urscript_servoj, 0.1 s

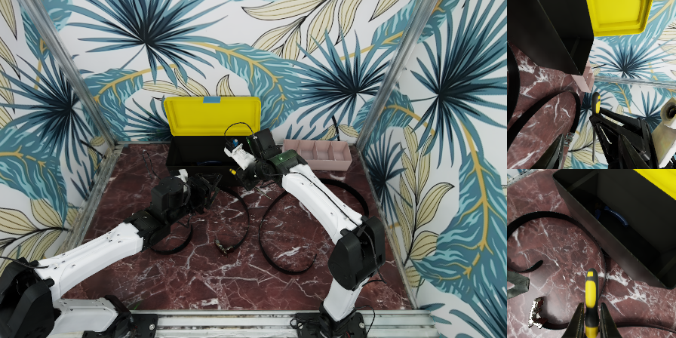R joints 31 100 96 -46 -11 -15, 383 -33 237, 41 50 -76, 77 -64 -1, 13. L joints -37 76 49 11 1 -89, 345 37 249, 74 -60 -29, 22 -19 96, 51. Camera -106 -59 894, 62 -2 -79, -1 -100 2
servoj([0.5432, 1.7434, 1.6762, -0.8095, -0.1995, -0.2602]) # right
rq_move(220) # right
servoj([-0.6471, 1.3285, 0.8600, 0.1910, 0.0183, -1.5513]) # left
rq_move(116) # left

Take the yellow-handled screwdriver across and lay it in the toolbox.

rq_move(255) # right
servoj([-0.6471, 1.3253, 0.8674, 0.1949, 0.0248, -1.5506]) # left
rq_move(118) # left
